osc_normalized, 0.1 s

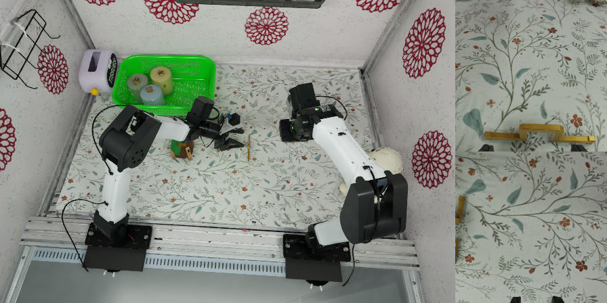R 323 -215 152, 40 7 -92, 15 -99 -1, 22. L 355 -61 55, 2 -90 -43, -100 -3 1, 55. Camera -164 -44 912, 48 3 -88, 6 -100 0

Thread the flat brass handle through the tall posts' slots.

[0.000, 0.076, -0.058, 0.004, -0.044, -0.026, 0.27, -0.010, 0.054, 0.015, 0.034, 0.038, 0.051, -0.18]
